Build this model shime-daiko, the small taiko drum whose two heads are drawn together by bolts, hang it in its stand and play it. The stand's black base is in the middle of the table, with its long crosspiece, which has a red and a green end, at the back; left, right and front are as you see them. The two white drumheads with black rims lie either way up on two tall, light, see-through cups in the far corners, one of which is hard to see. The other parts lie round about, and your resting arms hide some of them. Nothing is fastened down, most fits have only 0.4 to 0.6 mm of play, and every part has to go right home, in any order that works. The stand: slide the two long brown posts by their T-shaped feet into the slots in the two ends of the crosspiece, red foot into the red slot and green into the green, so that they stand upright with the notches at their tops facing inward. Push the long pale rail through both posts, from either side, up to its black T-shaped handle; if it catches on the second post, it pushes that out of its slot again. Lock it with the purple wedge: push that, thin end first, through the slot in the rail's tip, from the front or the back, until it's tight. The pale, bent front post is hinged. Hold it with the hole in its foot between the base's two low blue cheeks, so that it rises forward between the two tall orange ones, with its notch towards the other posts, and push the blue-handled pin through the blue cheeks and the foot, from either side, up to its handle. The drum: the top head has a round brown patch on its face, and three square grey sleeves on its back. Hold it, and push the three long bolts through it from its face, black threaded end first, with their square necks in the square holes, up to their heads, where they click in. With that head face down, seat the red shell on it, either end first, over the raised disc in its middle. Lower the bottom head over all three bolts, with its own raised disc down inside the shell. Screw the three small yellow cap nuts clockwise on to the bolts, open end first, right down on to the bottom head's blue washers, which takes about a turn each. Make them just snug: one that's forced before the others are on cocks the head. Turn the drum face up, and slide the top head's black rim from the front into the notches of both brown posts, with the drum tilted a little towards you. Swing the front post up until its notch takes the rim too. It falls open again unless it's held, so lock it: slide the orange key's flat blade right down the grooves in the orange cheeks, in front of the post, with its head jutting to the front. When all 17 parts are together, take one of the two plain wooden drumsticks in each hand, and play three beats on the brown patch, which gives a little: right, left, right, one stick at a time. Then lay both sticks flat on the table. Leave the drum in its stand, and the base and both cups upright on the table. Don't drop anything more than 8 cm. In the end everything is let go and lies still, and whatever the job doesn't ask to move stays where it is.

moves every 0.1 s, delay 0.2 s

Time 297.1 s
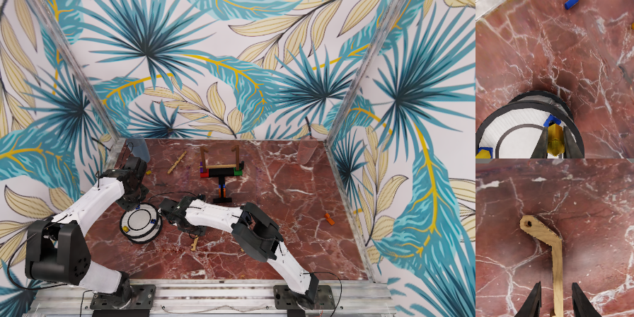C551 R468726335506597522598498482033 L406706352473594519555499583014

R496491499496427487500 L500506497
R496491500497423487500 L501507496
R495491500497421486500 L501508495
R495491500497419486500 L502508495
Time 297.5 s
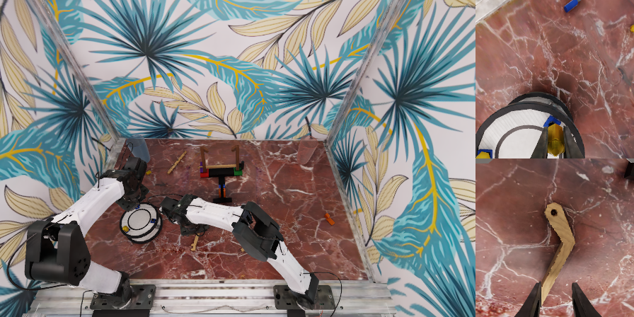C551 R469726334507598519592487536033 L406706352472594520555498583014

R496491501497419486500 L502508495
R496491502497419486500 L502508495498500498490
R496491501497419486500 L503508495498500497490
R495491501497418486500 L503508495498500497490
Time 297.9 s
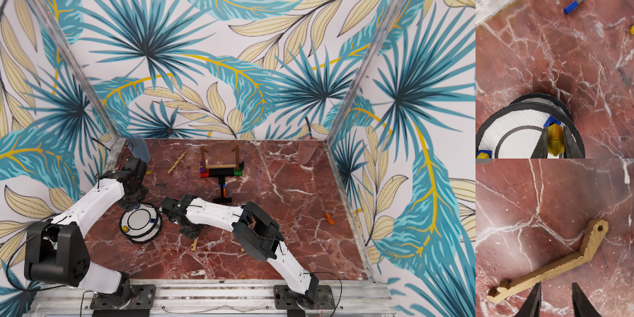C551 R469726335507598519540480589033 L405706352471593521555498583014

R495491501497418486500 L503508495498500497490
R495491501497418486500 L503508495498500497490
R495491501497418486500 L503508495497500497490
R495491501497418486500 L503508495497500497490
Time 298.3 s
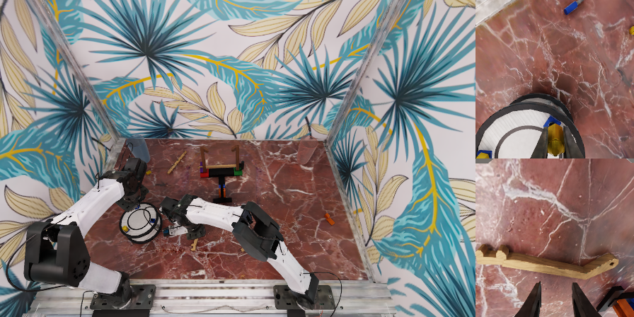C551 R469725335507598520464484592033 L405706352471593521555498583014

R495491501497418486500 L503508495497500497490
R495491501498440491500 L503508495497500497490
R495491501499462495500 L503508495497500497490
R496491501500480499500 L503508495497500497490
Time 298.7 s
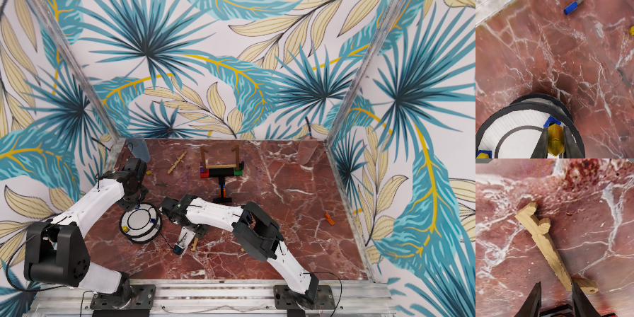C551 R469725335507598520409498542033 L405706352471593521555498583014

R496491501500489501500 L503508495497500497490
R496491501500494502500 L503508495497500497490
R496491501500496502500 L503508495497500497490
R497491500 L503508495497500497490
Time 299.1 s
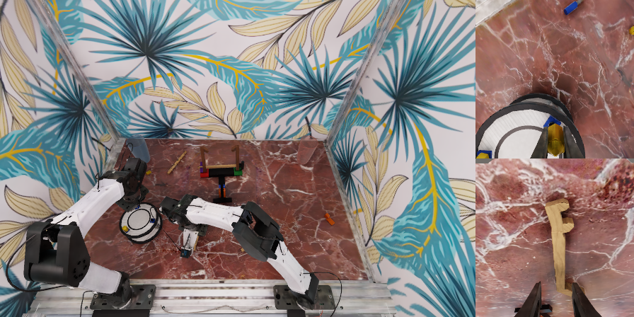C551 R468725335506598520402502521033 L405706352471593521555498583014

R497491500 L503508495497500497490
R497492500 L503508495497500497490
R498492501 L503508495497500497490
R498493501 L503508495497500497490
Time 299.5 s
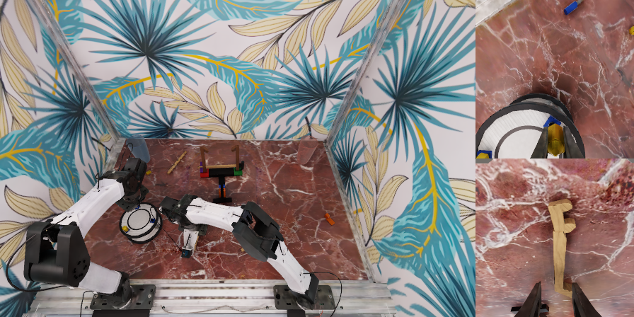C551 R468725335506598520402502517033 L405706352471593521555498583014

R499494501 L503508495497500497490
R500497500 L503508495497500497490
L503508495497500497490
R503502499 L503508495497500497490
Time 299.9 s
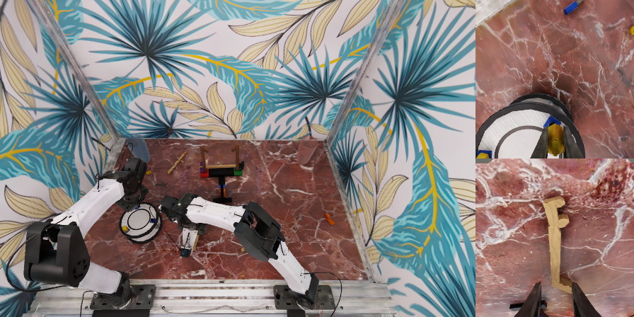C551 R467723335503598520402500517033 L405706352471593521555498583014

R503502499 L503508495497500497490
R502502499 L503508495497500497490
R502502499 L503508495497500497490
R502501499 L503508495497500497490
R502501500 L503508495497500497490
R502501500 L503508495497500497490
L503508495497500497490
L503508495497500497490
L503508495497500497490
L503508495497500497490
R501508500 L502504495497500497490
R501514501 L502501495497500497490
R500517502500501500500 L502499495496500497490
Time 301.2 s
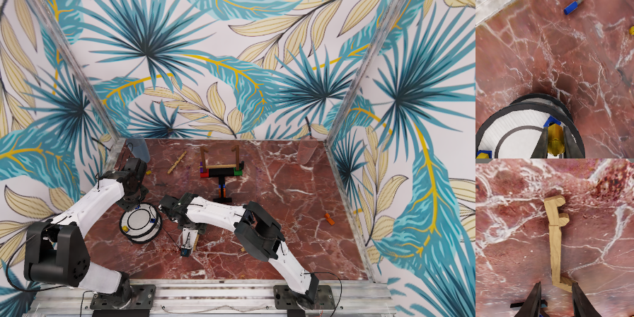C551 R467723335504598520402500517033 L405706352471593521555498583014

R497514503 L502498495496500497490
R496514503 L502498497497500498490
R496516502 L502497499
R497518502 L502497499
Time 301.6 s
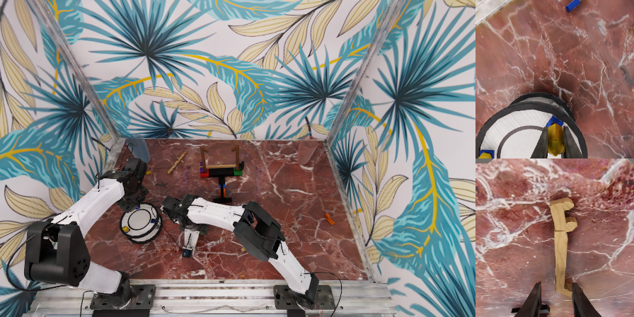C551 R468726335504598520402501518033 L405706351471594520555499583014

R497519502 L502497499
R498520502 L502497499
R499520502 L502497500
R499519501 L501497501
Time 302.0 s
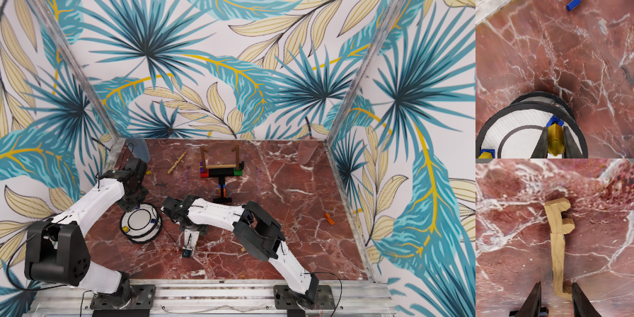C551 R468727336503598520402499518033 L406706351472594519555500583014

R498517501 L500497501
R499517500
R500517500
R500517500
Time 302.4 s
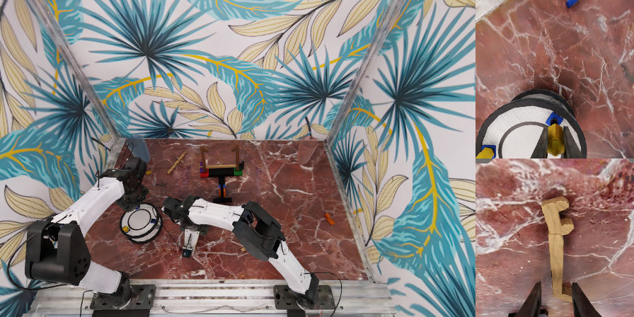C551 R468728336502598521402498519033 L406706351473595518556500583014

R500515499 L499499501
R501511499
R500504500
hold
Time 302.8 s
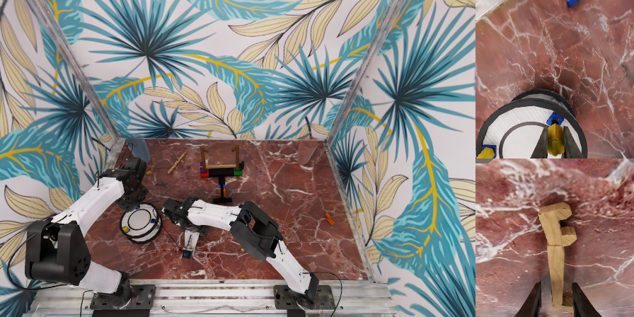C551 R468731336504598520402500519033 L406706351473595518555500583014

hold
hold
R499499500500500500466 L500502499
R499499500500500500466 L500505498
R499499500500500500487 L500504498
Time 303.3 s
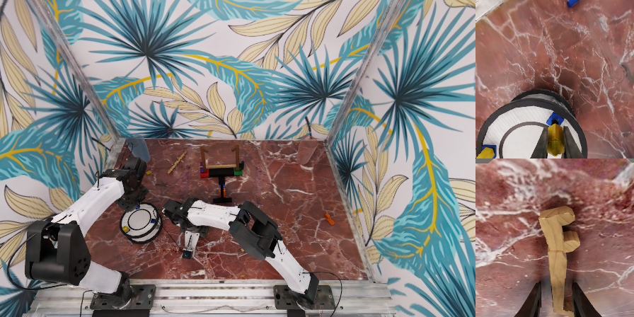C551 R468732336504598520402500519023 L406706351473595518555500583014

R500499500500500500489 L500504498
R500499500500500500489 L500504497
R500499500500500500489 L500504497
L500505497
L500504498
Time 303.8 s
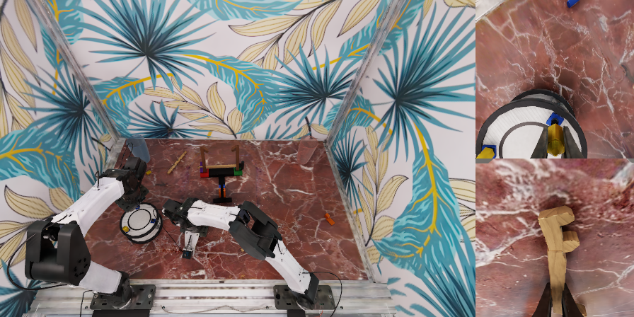C551 R468732336504598520402500519011 L406706351473595518555500583014

L500502499
hold
hold
hold
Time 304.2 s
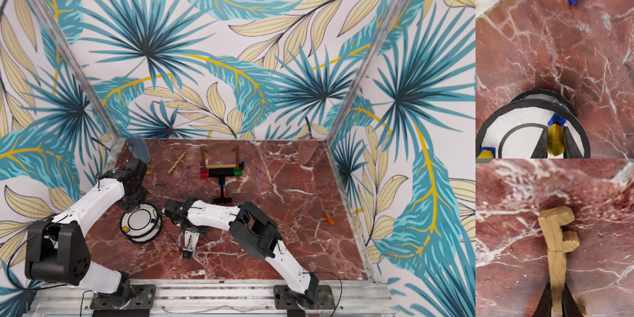C551 R468732336504598520402500519011 L406707350473595518555500583014

hold
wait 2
R499484500 L500501500
R500469499 L499502500
R500461499 L499502501
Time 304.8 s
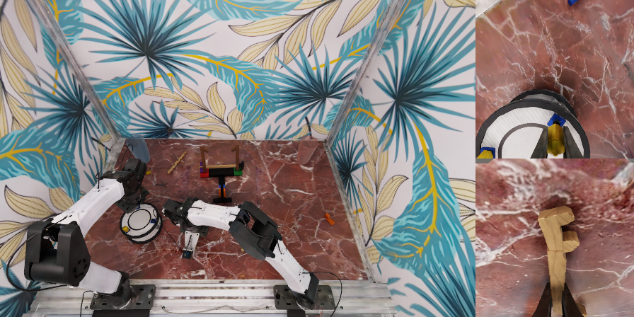C551 R468732336504598520402501519011 L406707350473595518555500583014

R503467500495505504490 L499503501
R507473502490511508490 L500503502501500500490
R508477503486515512490 L500504501
R507477505485517514490 L500503501
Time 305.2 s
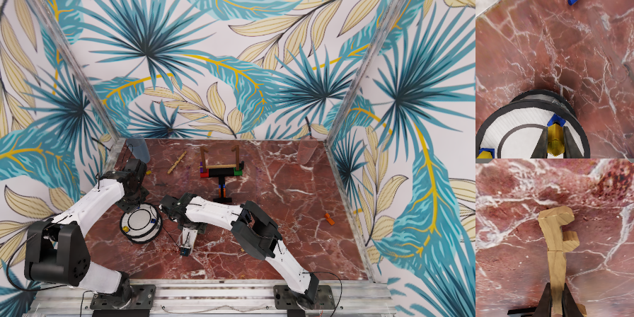C551 R467726336504598517402501520011 L406707350473595519555499583014

R503477502485517516490
R500477498484517517490
R500478496483517517490 L499500501500500500517
R500480496483517517490 L500500500500500500517
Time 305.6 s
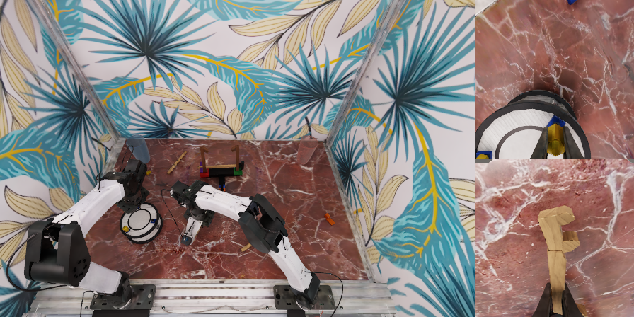C551 R471723340496600504407495537011 L406708350473594519555499583014

R500482497482517517490 L500499500496500495514
R499481498483517517490 L500498500492500489500
R497480498483517518490 L501496500489501484500
R496478498483517519490 L504496500487502482500
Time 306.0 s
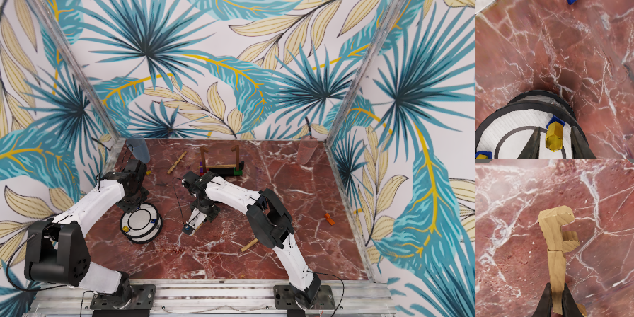C551 R473721342483598489416492554011 L406708350475595518555498584030

R495477498483517519490 L508497497486504480500
R495476499483517519490 L510497493484505479500
R495476499483517519490 L510498493489484482500
R495476499483518520490 L510499493493464487500
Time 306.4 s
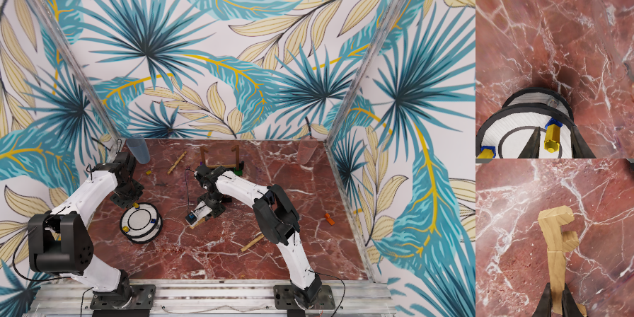C551 R475719343469592478429493570011 L404706352489599510553498585030

R494475500483518520490 L509500492495447491500
R494474501484518520490 L507499495496437494500
R493472502484517521490 L505499497497431495500
R493472502484517521490 L504499498498428495500
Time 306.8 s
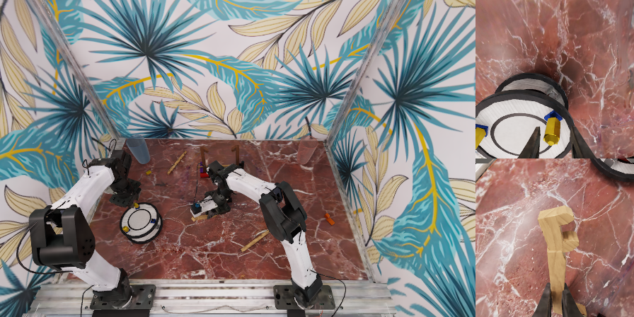C551 R477718344453584471444497583011 L405706351498600504524497597030

R493471503484517521490 L505502498498447496500
R493471504484517521490 L506505498497467497500
R494470504484517522490 L505505498497483497500
R494470505485517522490 L504505498497492497500
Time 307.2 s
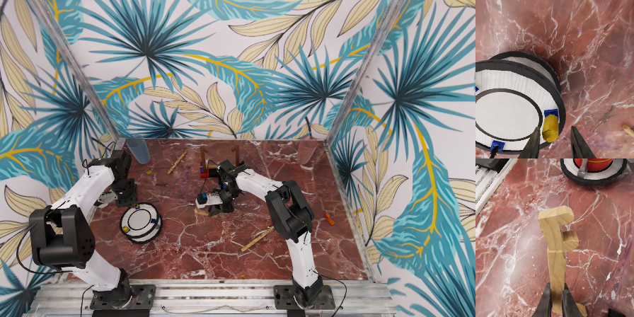C551 R479716345438572469461506592011 L406706351498600504466496594030

R495469505485517522490 L504505498497496497500
R494467507486516522490 L504505497497498497500
R493469506491511519490 L505505497496499497500
R493468506492510518490 L505505496496499497500
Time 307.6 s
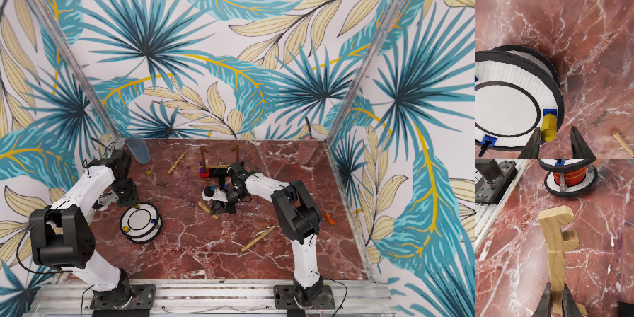C551 R480714347424559472479518596011 L406706352498600504457495590030

R494469506492510518490 L504504496496500498500
R496471504493509517490 L503502496497500499500
R497470506493510518490 L502500497
R497468507493511518490 L501499497
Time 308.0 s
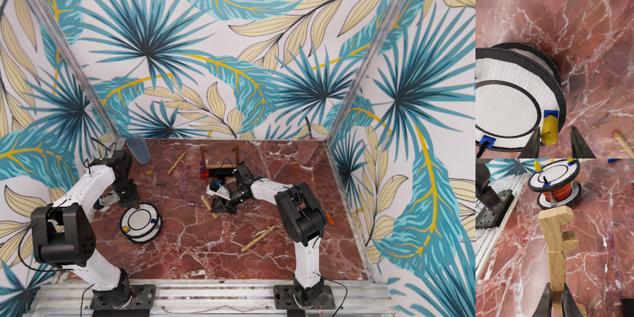C551 R480712348415548478490528596011 L406707351500600502456498590030

R497468506494509517490
R496468505498505515490
R495470504502501512490
R496473501505498510490 L500499502
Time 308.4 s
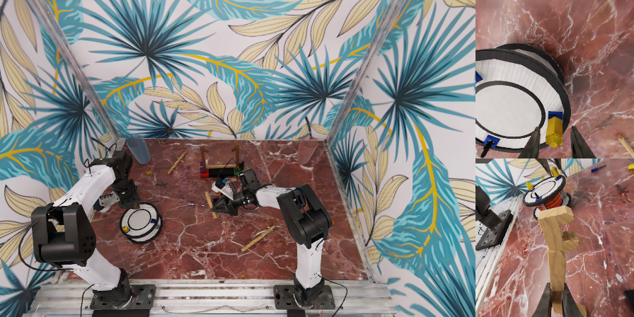C551 R481711349409539484501539592011 L407707350500600500456500590030

R497476499505498509490 L500499502
R498477498505497508490 L500499502
R498478497505497507490 L500499502
R499482498505497506490 L500499502
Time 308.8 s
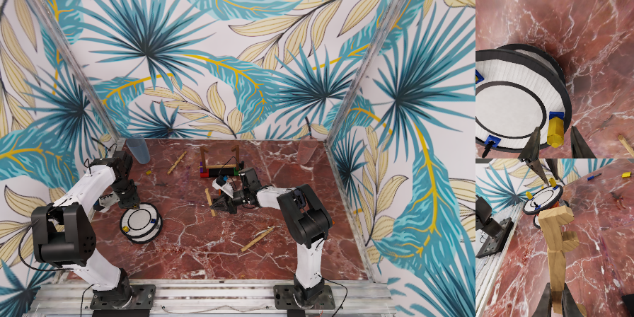C551 R480709351407535486501540592011 L407707350500600500456500590030

R499488498504498504490
R500496499
hold
R500502500
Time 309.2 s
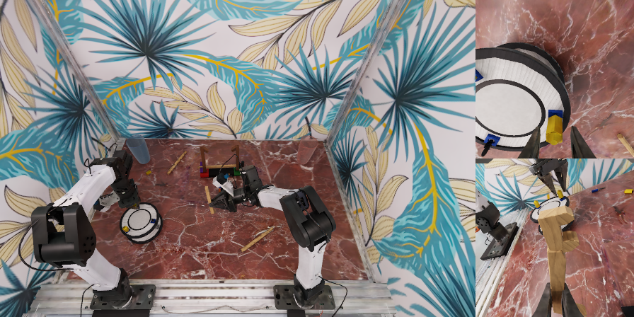C551 R480704350406530485497536593011 L407707351500600501456499590030

R500502500
R500502500
R500502500
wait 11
L499500500500520500500
L500500500500540500500
L500500500500557500500
L500500500500565500500
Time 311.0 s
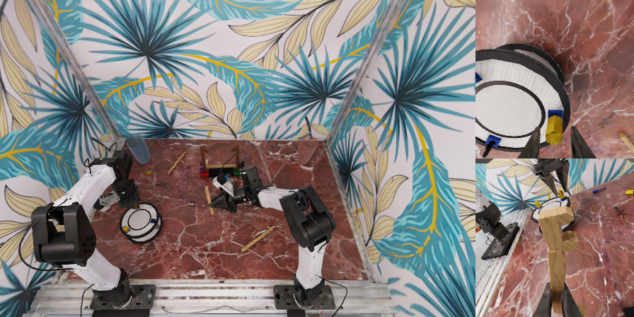C551 R480704350406530485496536593011 L407707351500600501463500593030

L499500500500570500500
L499500500500572500500
L500499500500553500500
L500499500500534500500
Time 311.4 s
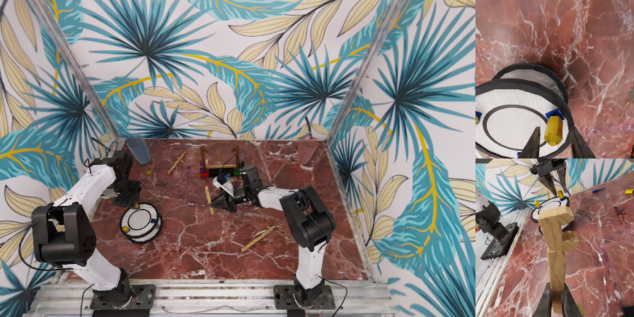C551 R480704350406530485497536593011 L407707350500600500521500598030

L500499500500518500469
L500500500500510500469
L500499500500506500486
L500499500500504500486
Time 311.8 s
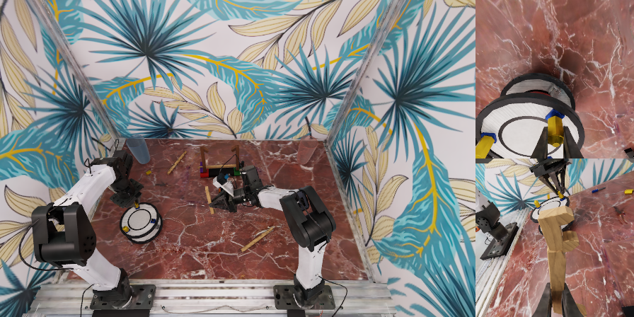C551 R480704350406530485497535593011 L407707350500600500552500585014

L500500500500502500486
hold
hold
hold
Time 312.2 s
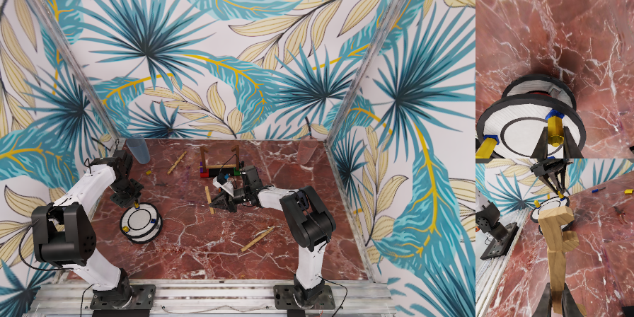C551 R480704350406530485497536593011 L407707350500600500556500583014

hold
L500500500500520500490
L499501500500541500490
L500503500500558500490
L500505500500567500490
